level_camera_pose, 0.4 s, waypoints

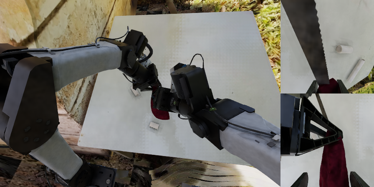R 35 440 228, -40 72 57, 88 48 2, 60. L 22 475 294, 56 83 -1, 82 -56 11, 28. Camera 550, -8 87 49, 100 9 0
R509610307460572557588548502060 L505619323556583499582444511028

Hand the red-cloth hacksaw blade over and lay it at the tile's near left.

R510601301471579554591540492060 L501618322552585499585448512000
